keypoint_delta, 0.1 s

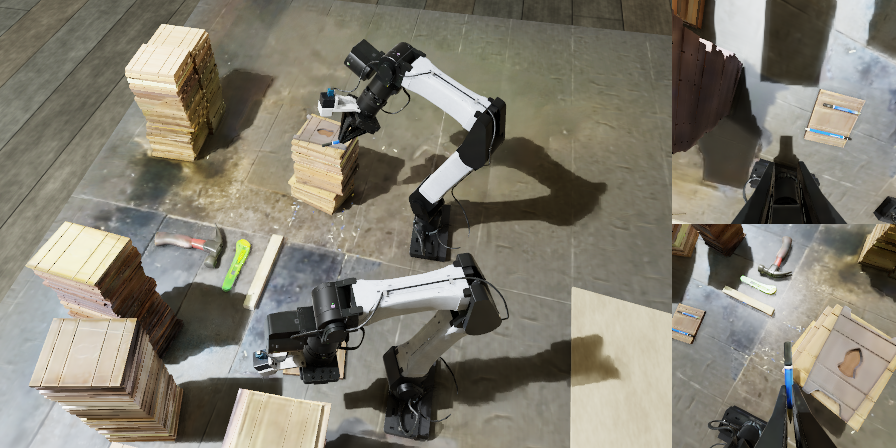R 15 915 980, -54 82 -17, -24 4 97, 7. L -49 1004 423, -16 99 -2, -15 0 99, 23. Camera 1193, 0 79 62, 100 0 0

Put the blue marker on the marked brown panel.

R476517441501492482495489464 L500500500499500504501500496
